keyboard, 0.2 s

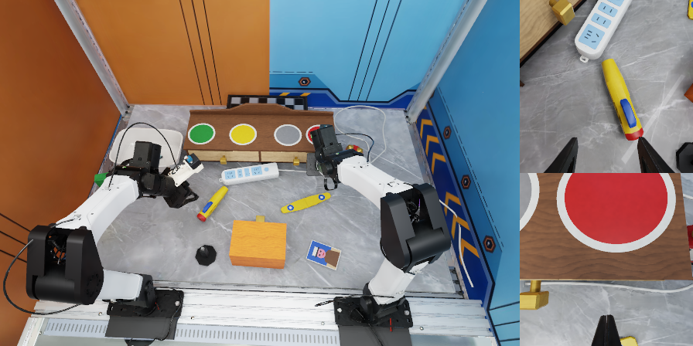R 176 803 544, 2 82 57, 100 -1 -3, 2. L -223 795 444, 46 83 32, 60 -3 -80, 54. Camera 905, -1 84 54, 100 2 0

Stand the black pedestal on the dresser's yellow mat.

R> x1 L> a4 f1 s22 i1 e8 l2
